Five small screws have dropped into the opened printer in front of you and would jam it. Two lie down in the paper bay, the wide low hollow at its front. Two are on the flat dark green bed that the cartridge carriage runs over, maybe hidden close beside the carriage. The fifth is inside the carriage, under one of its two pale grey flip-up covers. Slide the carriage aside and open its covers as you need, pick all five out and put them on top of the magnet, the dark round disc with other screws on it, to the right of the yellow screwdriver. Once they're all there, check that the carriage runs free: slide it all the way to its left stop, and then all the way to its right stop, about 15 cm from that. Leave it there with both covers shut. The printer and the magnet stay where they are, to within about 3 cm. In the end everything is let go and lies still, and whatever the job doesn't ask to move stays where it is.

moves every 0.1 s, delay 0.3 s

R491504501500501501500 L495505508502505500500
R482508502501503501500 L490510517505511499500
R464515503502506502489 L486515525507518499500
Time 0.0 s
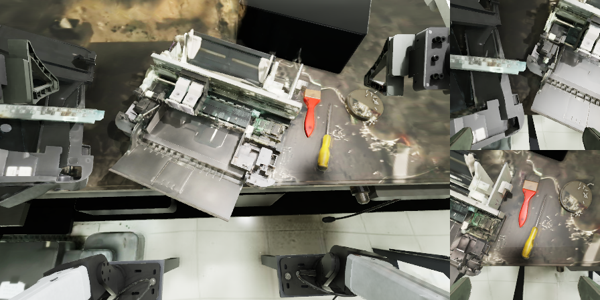C566 R567568307498588547600502502093 L430566303499588548600499503093

R454517501504510503489 L488519527507523499500
R442522501505515505483 L491518528508527499500
R437526502505520506488 L492517528509528499500
R435530503505523507484 L494513525509526499500
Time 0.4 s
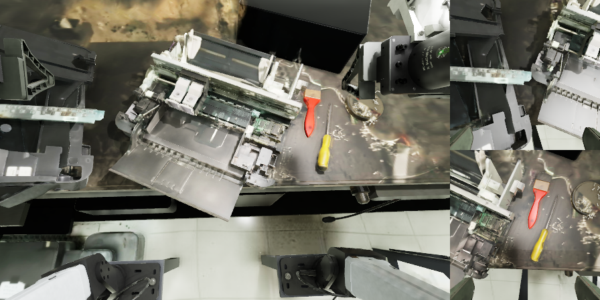C566 R554574309495588547600503505083 L424570310503585553600499495093

R436531505505526507488 L497511522509523499500
R437533508505527506483 L500506516508519499500
R436535510505527506488 L501503511507515499500
R436534511506526506484 L502500506505510499500
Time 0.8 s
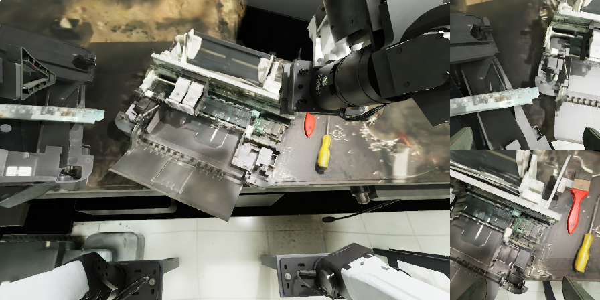C566 R528584310493585552600509498061 L420576318516581556597498475093

R435532511507525506489 L502497504505507500500
R434529513508524507484 L502496503504505500500
R429522517511523509488 L502497503503504500500
R443525522510520507489 L501497503503503500500
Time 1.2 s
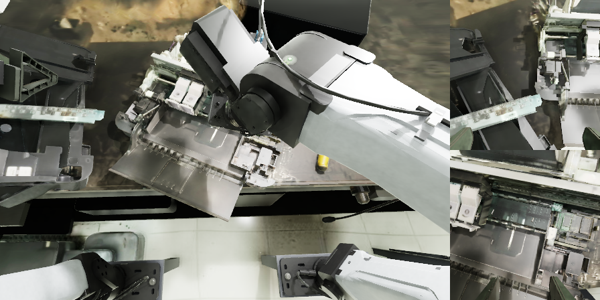C566 R503600311500585552598511481039 L419577320522580556594498466093

R458533525507517503494 L501497503503503500500
R481536526502513498500 L500498502502502500500
R494534526500509495500
R500525524501505496500
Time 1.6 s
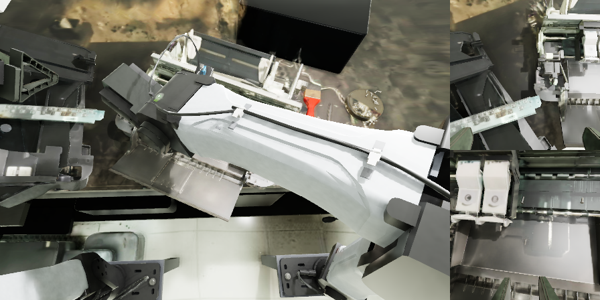C566 R483615314507584555593513467023 L420577320523579557593499464093

R503518524501504496500
R502509520502503497500
R500503517502501498500
R498497514503501499500
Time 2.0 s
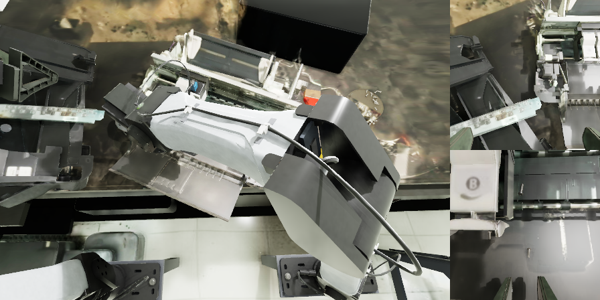C566 R482629318516585550592505461023 L420577321524578558593499463093

R497493513504500500500
R497493512504500500500
R498493511504501500500
R498493511504501500500
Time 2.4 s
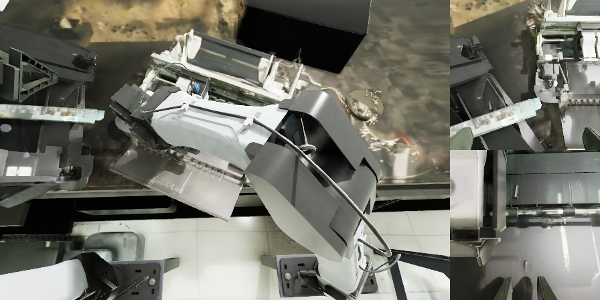C566 R483631319518586548592503460023 L420577321524578558593499463093

R498493511504501500500
R498494510503501500500
R499496507
R500498503
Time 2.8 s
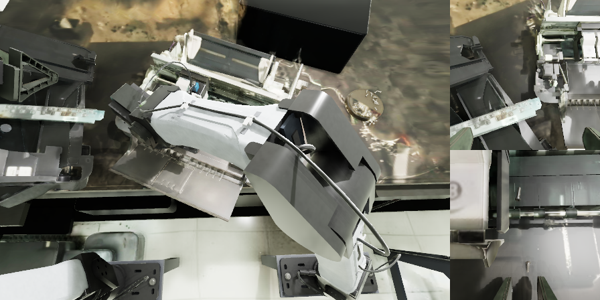C566 R482631320518585550592503460023 L420577321524578558593499463093

hold
hold
hold
R503507500499500499500
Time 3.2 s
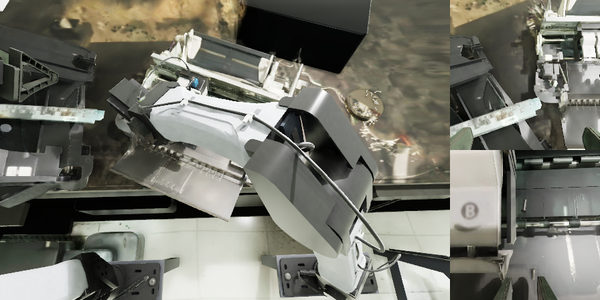C566 R482630322519584551591504460023 L420577321524578558593499463093

R505514501498500498500
R507517501498500497500
R508518499498500497500
R507515497498499497500
R508515495497499497500
R509517493496500496500
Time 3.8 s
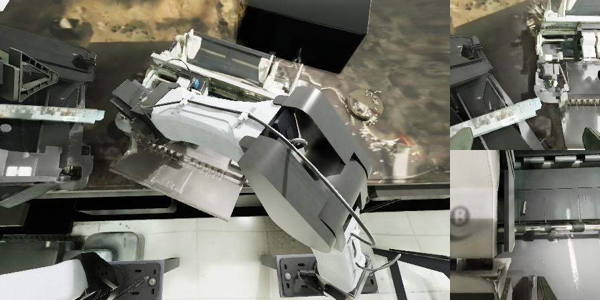C566 R483632324520584551591503459023 L420577321524578558593499463093

R510518493496500496500
R509516493496500496500
R508512493497500497500
R508510493497500497500
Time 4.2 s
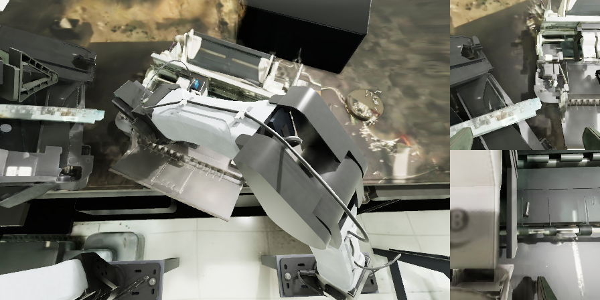C566 R483634324520584551592502460023 L420577321524578558593499463093

R508509493498500498500
R507509493498500498500
R508509493497500497500
R505506495
R504504496
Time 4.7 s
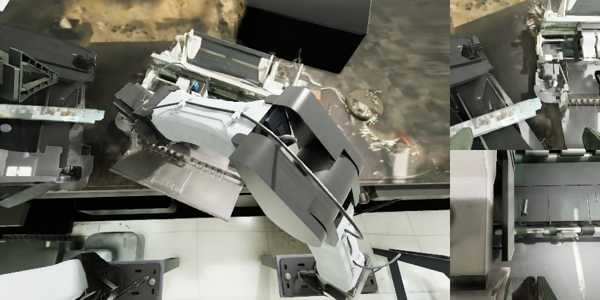C566 R483636323521584550592501460023 L420577321524578558593499463093

R503504497
R502503497
R502503497
R502503498
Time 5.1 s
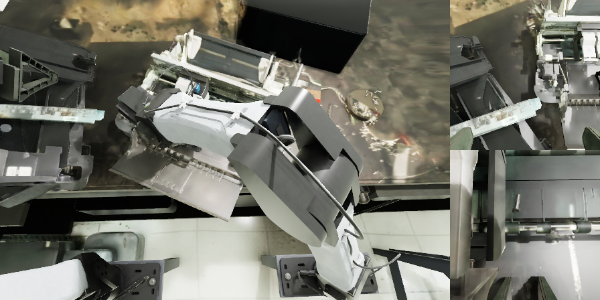C566 R484636323522584549592500460023 L420577321524578558593499463093

R502503498
R501503498
R501503498
R501503498
R501503498
R501502498
R501502498
R501502498
R501502499
R501502499
R501502499500500500495
R501501499500500500495
R501501499499500500492
R502501499499500499492
R502500499499500499493
R503500499499500499495
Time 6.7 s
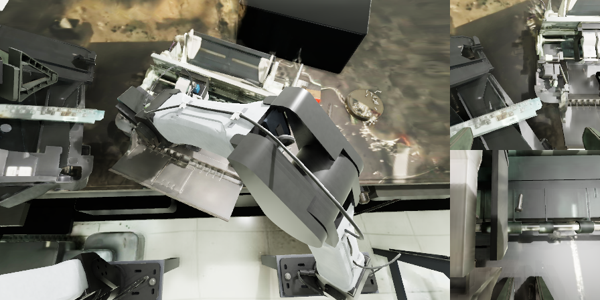C566 R483636323521584550592501460017 L420577321524578558593499463093

R502500499499500499495
R502500500499500499495
R498489500501500502495
R495478500503500505500
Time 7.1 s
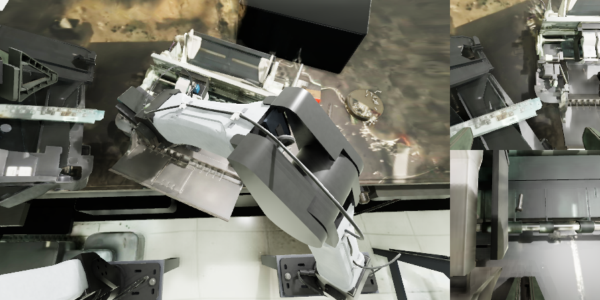C566 R484636323521584550592501460005 L420577321524578558593499463093

R492466496505500507500
R487453493508500511500
R480446496510500514506
R476441498512501516500
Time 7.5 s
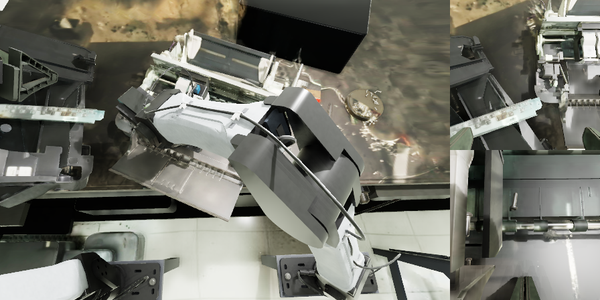C566 R486636321524585548592497460004 L420577321524578558593499463093

R476448500512501515500
R479455502511501514500
R482462504509501511500
R485466504508501510500
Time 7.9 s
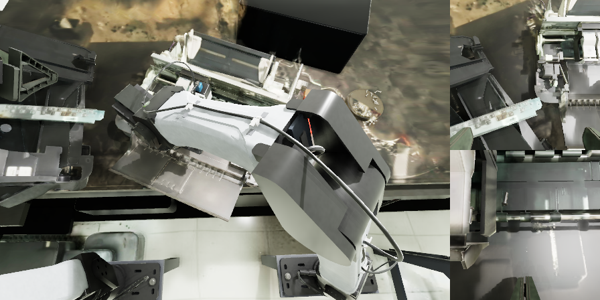C566 R485628318520584550592502460004 L420577321524578558593499463093

R483468505509500510500
R482468506509500510500
R483468506509500510500
R483468506509500510500
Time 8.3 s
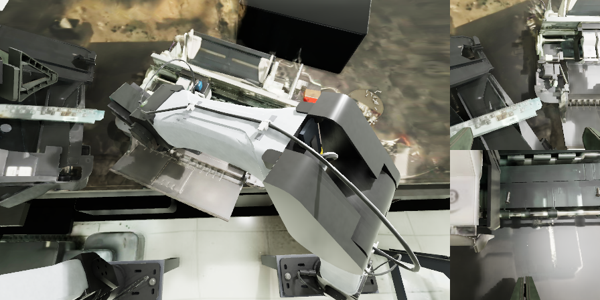C566 R485627318520584550591503459004 L420577321524578558593499463093

R485471506508500509500
R490479506506501506500
R494488506504501503500
R496493505503501502500
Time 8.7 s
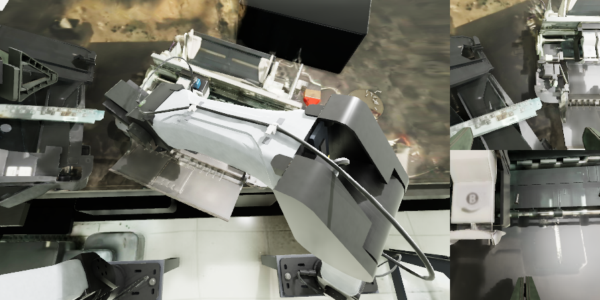C566 R482622318514583554591510460004 L420577321524578558593499463093

R497496503
R498498502
R499498501
hold
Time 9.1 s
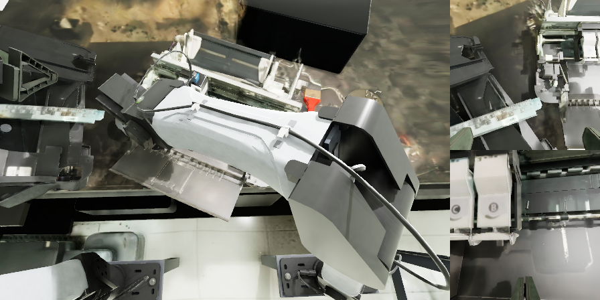C566 R481620319513582556590514460004 L420577321524578558593499463093

hold
hold
R505491501501499502500
R511481503503499504500
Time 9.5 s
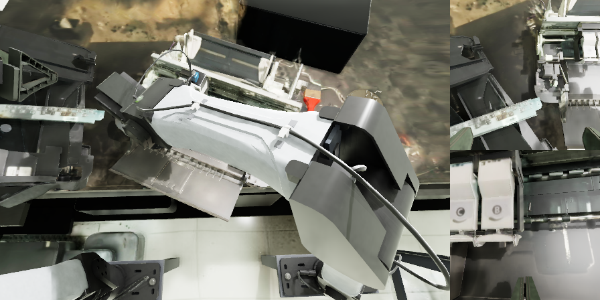C566 R481619319512581557590514460004 L420577321524578558593499463093

R535479500505499503500
R558486496506499499500
R581497494505500493500
R589501493504500491500
R591503492504499490500
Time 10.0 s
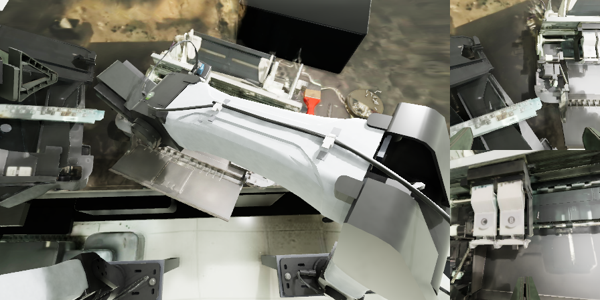C566 R486609320504577564588528462004 L420577321524578558593499463093

R590503492505498490500
R589507494504497490500
R587511495503496489500
R583518498499494489500
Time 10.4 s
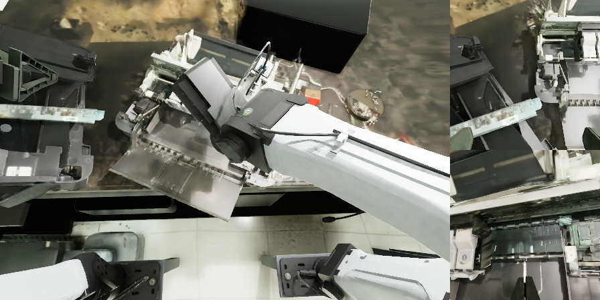C566 R514604320507568573586532461004 L420577321524578558593499463093

R578523501495491489500
R573530506489488488500
R567534510484486489500
R561538516482484490500
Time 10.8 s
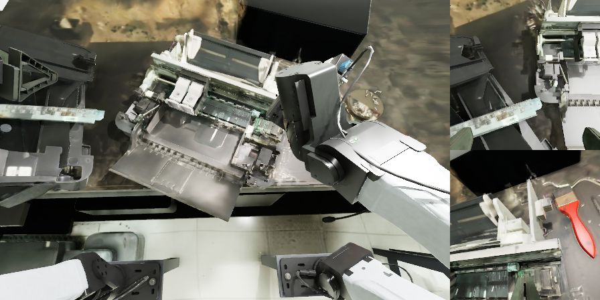C566 R546600322517559579585533458004 L420577321524578558593499463093

R557538523482483492500
R555529531485483494500
R556523535488484494500
R557523536489485494500
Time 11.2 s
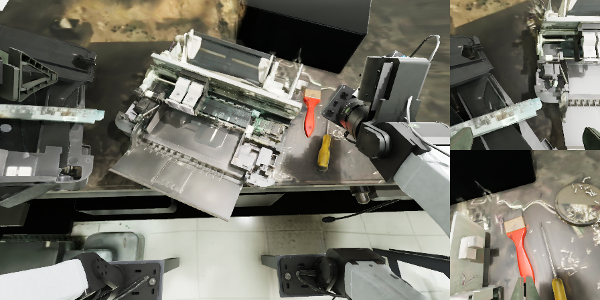C566 R574608327523568570587517454004 L420577321524578558593499463093

R558525535489486495500
R555528531490488495500
R551531527489489496500
R535540517488490500500
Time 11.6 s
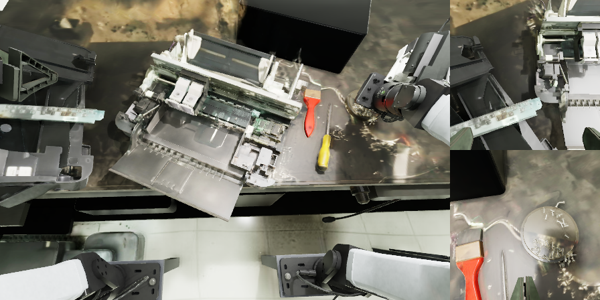C566 R597613339525574563591505458004 L420577321524578558593499463093

R523547511488491503500
R508549502489492506500
R499547498490493507500
R496538496492495507500
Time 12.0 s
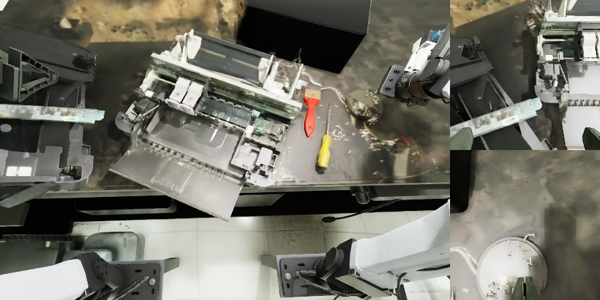C566 R613620347526579556592497462004 L420577321524578558593499463093

R496530497494496506500
R497522498496496506500
R496519498497496505500
R496517497498496505500
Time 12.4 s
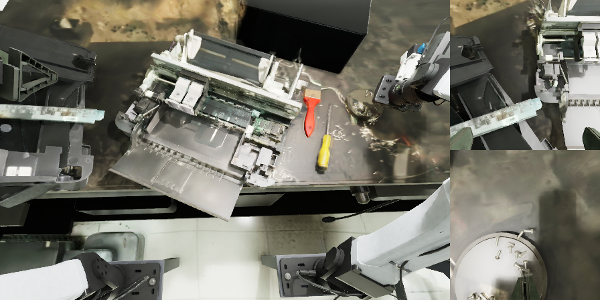C566 R613629346523583551593496464004 L420577321524578558593499463093

R496517497498497505500
R496518497497497505500
R496518496497497505500
R497515497498497504500
R498509497499498503500
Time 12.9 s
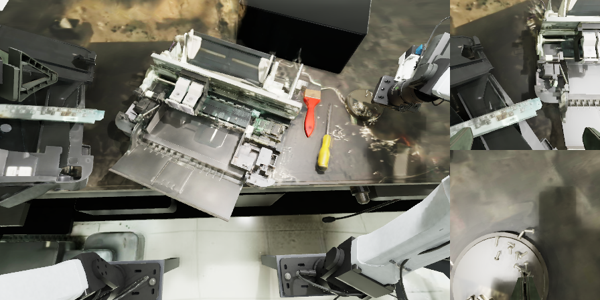C566 R613630346522584550594497465004 L420577321524578558593499463093

R498505498
R498504498
R499504498
R499503498
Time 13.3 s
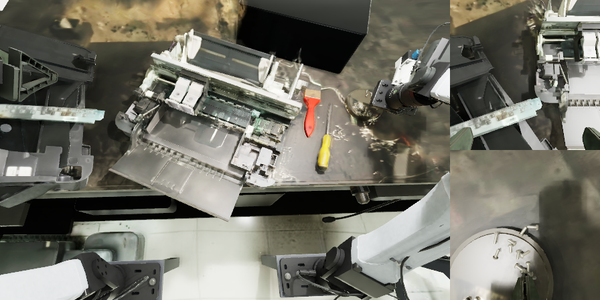C566 R612633346518585550594500467004 L420577321524578558593499463093

R500503498
R500502498
R500502498
R500502498
R500502498
R500502498
R499502498
R500502498
R499502498
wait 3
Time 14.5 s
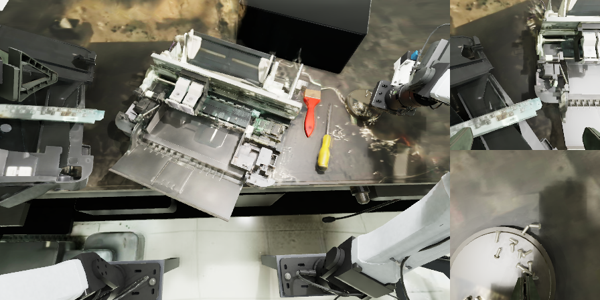C566 R612634346517585550595500467004 L420577321524578558593499463093

hold
hold
R500499501500500500514
R500499501500500500509
hold
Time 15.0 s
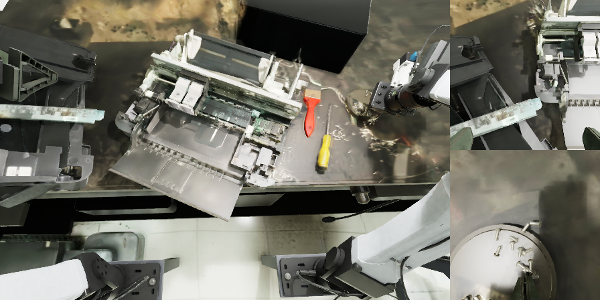C566 R612634345517585549595500467004 L420577321524578558593499463093

R501498501
R501485502503500498500
R502472504506500497500
R489456499510500496500
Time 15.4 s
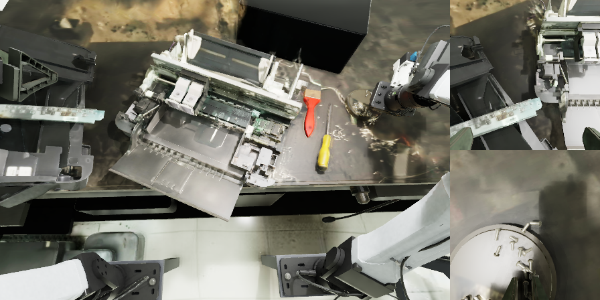C566 R612634345517585549595500467013 L420577321524578558593499463093

R475440494515501496500
R453440483516502499500
R434450478515502503500
R424466471512503506500
R425473468512505508500
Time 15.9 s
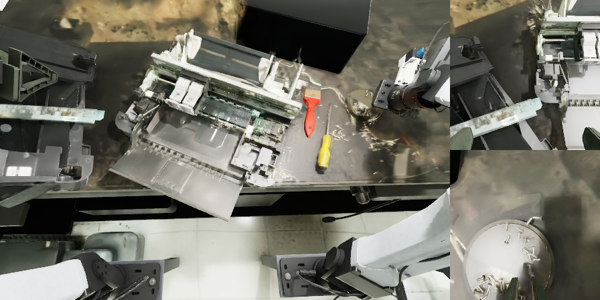C566 R606622342519580557595501467013 L420577321524578558593499463093

R428474467512507508500
R430472467512508508500
R430475470513509509500
R430479471512510510500
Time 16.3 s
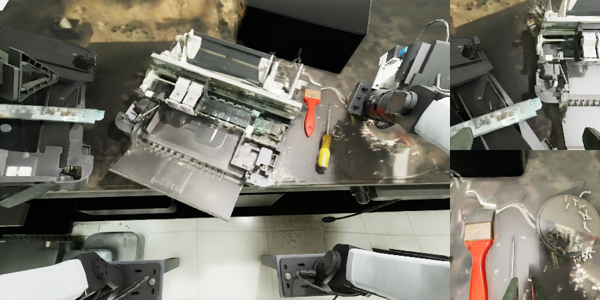C566 R579614331513574566595510470013 L420577321524578558593499463093

R430487477507512509500
R431491483503515507500
R434498497497518504506
R434495514496521503506
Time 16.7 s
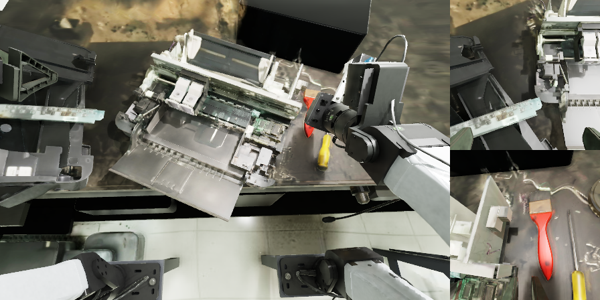C566 R550608322506568573594520474013 L420577321524578558593499463093

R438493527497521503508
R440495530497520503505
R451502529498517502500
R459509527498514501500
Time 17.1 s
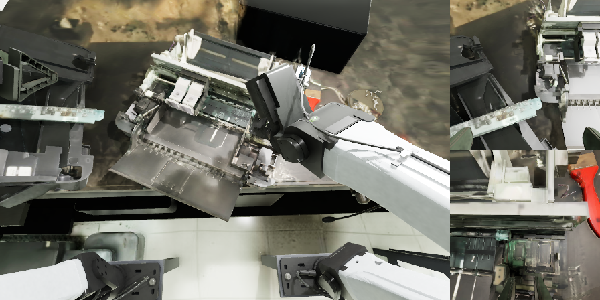C566 R525615320514579560592512463020 L420577321524578558593499463093

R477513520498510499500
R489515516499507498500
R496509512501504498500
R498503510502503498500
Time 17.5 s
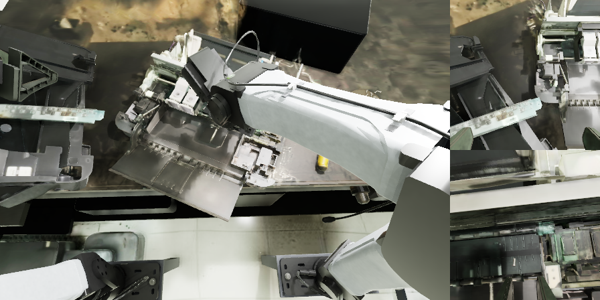C566 R512622327523584549587505451022 L420577321524578558593499463093

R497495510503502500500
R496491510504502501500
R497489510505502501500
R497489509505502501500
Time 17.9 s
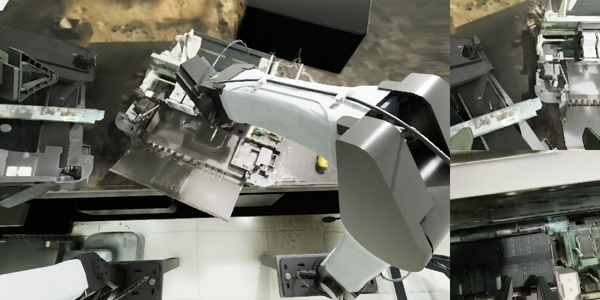C566 R511628327526586545586500449022 L420577321524578558593499463093

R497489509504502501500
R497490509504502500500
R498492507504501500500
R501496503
